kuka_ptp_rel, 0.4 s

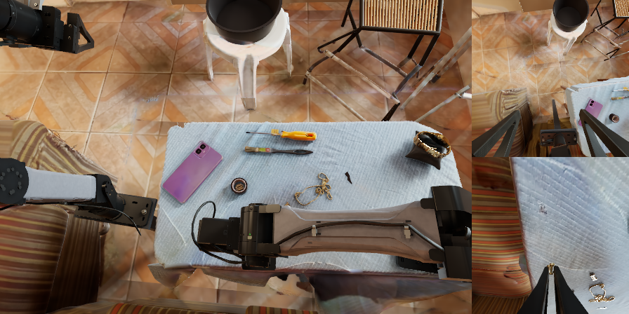R joints 95 122 98 -65 1 -3, -38 12 47, 0 1 -100, 99 14 0, 9. L joints 11 77 99 -85 7 12, 276 436 304, 47 -3 -88, -4 -100 1, 92. Camera -84 -1 715, 35 14 -93, 16 -98 -9

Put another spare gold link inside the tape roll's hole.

R: PTP_REL {A1 -5.20, A2 1.78, A3 2.80, A4 2.20, A5 0.42, A6 -9.94}
R: GRIP(0.0)
